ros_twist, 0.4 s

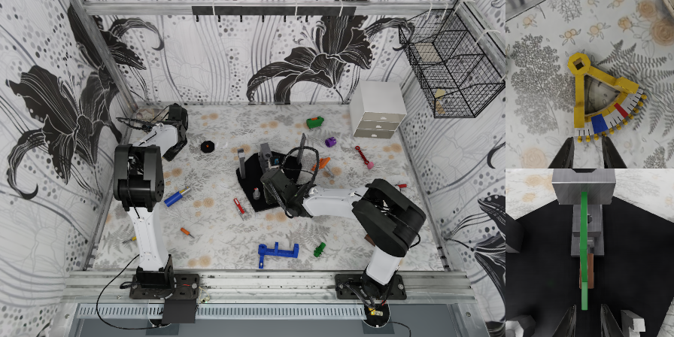R 323 -31 49, 67 16 -72, 23 -97 0, 24. L 463 366 52, 29 43 -86, 85 -53 2, 24. Camera -125 39 903, 52 1 -86, 0 -100 -1

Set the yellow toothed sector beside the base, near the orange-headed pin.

right_twist: {linear: {x: 0.000, y: 0.000, z: 0.000}, angular: {x: 0.00, y: 0.00, z: 0.00}}
right_gripper: {position: 0.024}
left_twist: {linear: {x: 0.000, y: 0.000, z: 0.000}, angular: {x: 0.00, y: -0.01, z: -0.01}}
left_gripper: {position: 0.025}
